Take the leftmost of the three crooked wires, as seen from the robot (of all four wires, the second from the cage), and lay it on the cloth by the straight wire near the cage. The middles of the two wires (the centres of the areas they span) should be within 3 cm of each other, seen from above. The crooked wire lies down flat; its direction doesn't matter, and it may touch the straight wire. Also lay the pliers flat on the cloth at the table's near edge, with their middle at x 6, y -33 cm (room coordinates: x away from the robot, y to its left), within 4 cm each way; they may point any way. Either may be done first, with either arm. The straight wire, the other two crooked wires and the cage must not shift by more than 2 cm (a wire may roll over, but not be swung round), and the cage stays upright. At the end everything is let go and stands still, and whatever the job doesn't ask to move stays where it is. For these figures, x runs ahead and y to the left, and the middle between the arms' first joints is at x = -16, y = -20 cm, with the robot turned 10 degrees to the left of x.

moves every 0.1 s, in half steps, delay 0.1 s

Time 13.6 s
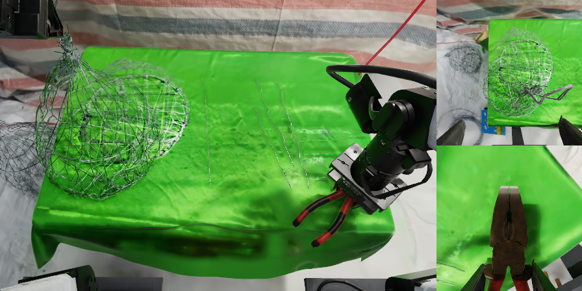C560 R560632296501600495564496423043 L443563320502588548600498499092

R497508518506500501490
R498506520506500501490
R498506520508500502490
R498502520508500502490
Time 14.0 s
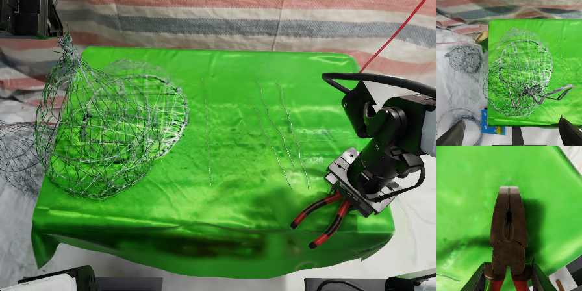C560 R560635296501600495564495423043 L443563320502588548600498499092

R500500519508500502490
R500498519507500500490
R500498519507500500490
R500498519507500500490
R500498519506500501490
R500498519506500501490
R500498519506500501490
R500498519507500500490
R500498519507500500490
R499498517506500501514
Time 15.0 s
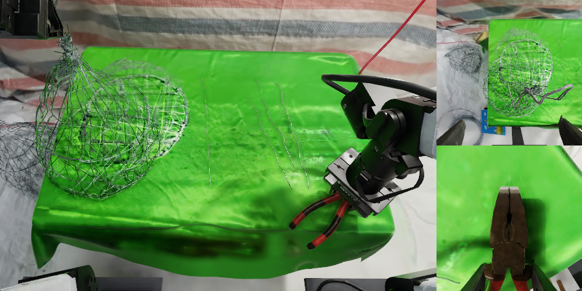C560 R560635296501600495564496423043 L443563320502588548600498499092

R499498517506500501514
R499498517506500501512
R501496513
R501496513
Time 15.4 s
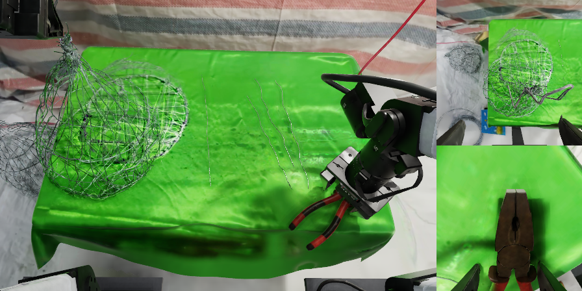C560 R560635296500600496564497423055 L443563320502588548600498499092

R500496512
R500496512
R500496512
R501496513
R500496512
R500496512
R500496512
R500496512
R500496512
R500496512
R496452531514498500500
R490410549523498502500
R469392567525494503500
R449396572523488502500
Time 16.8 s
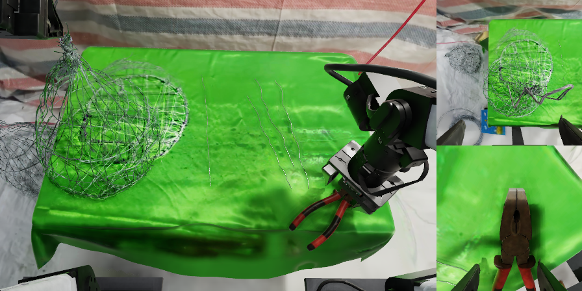C560 R559629299500600499564500423055 L443563320502588548600498499092

R448430556512476500500
R456458542505468497500
R466476533502460496493
R468478532502452496493
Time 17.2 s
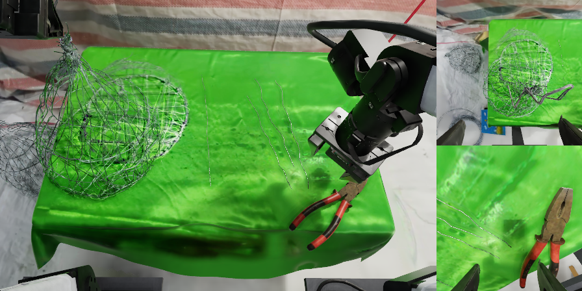C560 R550620308498600504575504434053 L443563320502588548600498499092

R470480531503446498492
R468482532503442498495
R469484529503440498493
R467484530502440499495
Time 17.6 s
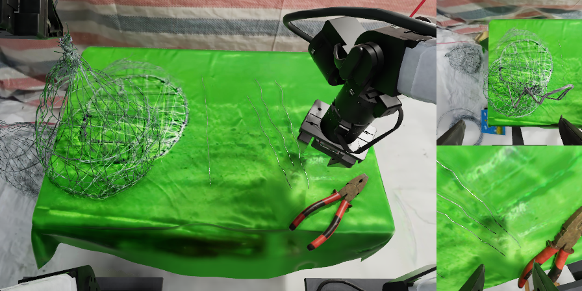C560 R545620312499600502589502455043 L443563320502588548600498499092

R469484529502438499494
R467484530502438499500
R466484529502438499494
R464484530503438501495
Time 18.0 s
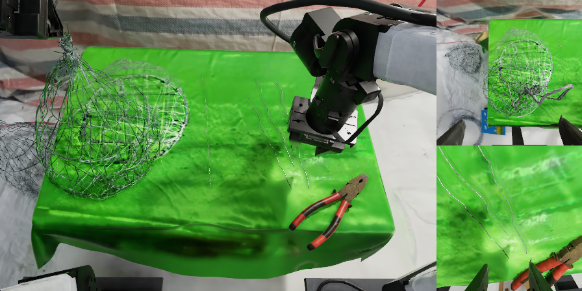C560 R540620315499600500598501482036 L443563320502588548600498499092

R466486529503438501493
R466486529503438501495
R468492527502440499494
R468494527502442499500
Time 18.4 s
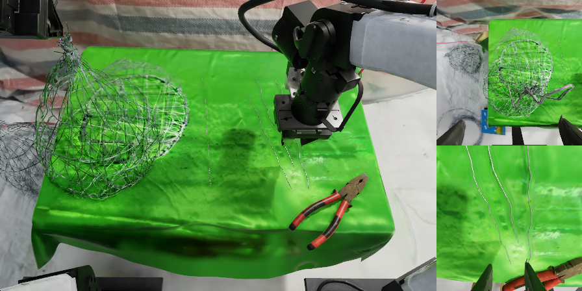C560 R535621319500600499599500511028 L443563320502588548600498499092

R475504520502454499494
R484508515503468501500
R490508511503478501500
R491508513504484502500
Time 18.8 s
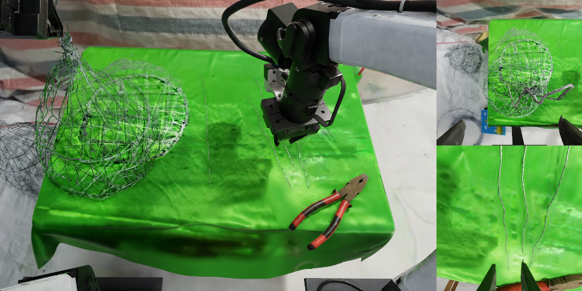C560 R533624321501600498596500528022 L443563320502588548600498499092

R494510506503488501500
R495514503500490500500
R499516498499490498500
R500520496498490497500
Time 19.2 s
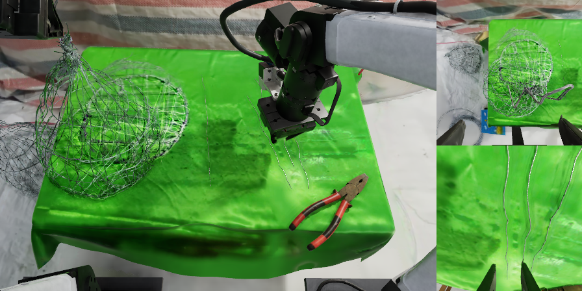C560 R532625322500600499595500532022 L443563320502588548600498499092

R500512496498492497500
R500506496499494498500
R500502496
R500502496
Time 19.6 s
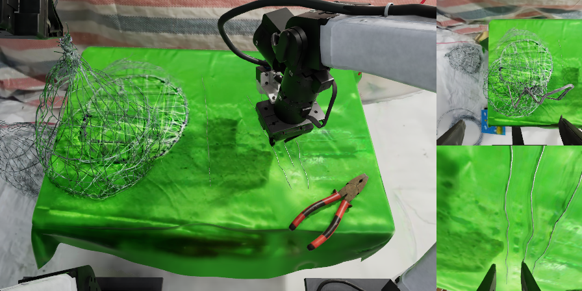C560 R531627322500600498594500533022 L443563320502588548600498499092

R501502494
R501500494
R502500496
R501500497
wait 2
R501500497
R501500497
hold
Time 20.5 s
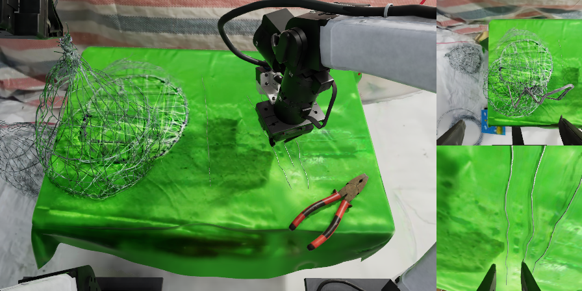C560 R531627322500600498594500534022 L443563320502588548600498499092

hold
hold
hold
hold
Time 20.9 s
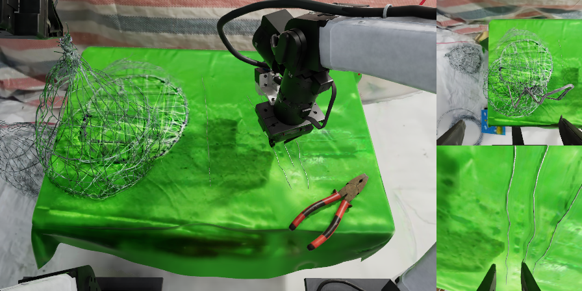C560 R531627322500600498594500535022 L443563320502588548600498499092

R501504497
R501508494
R500512493
R500512493
R500508496
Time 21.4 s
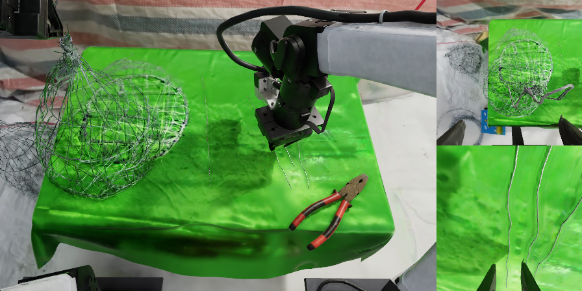C560 R531630320501600498593500536022 L443563320502588548600498499092

R500508500
R499510503
R500512500
R502516499
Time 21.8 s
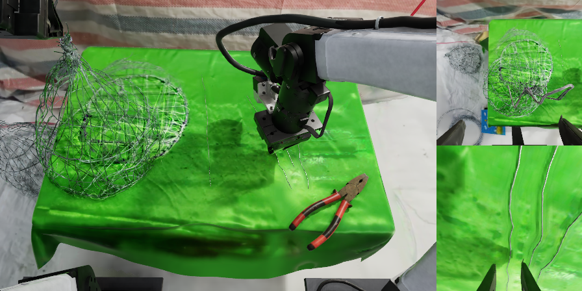C560 R531632320500600498593500536022 L443563320502588548600498499092

R502514499
R500516500
R500518500
R502522499
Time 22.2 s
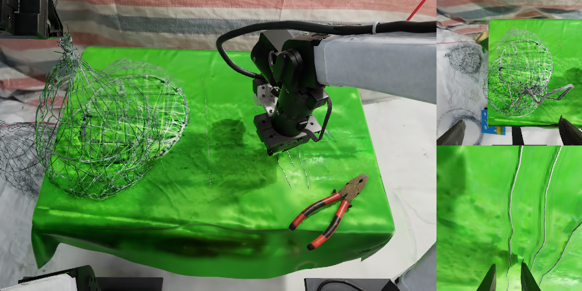C560 R531633320500600499593501536022 L443563320502588548600498499092

R502522499
R502518499
R502518499
R500500500500500500500
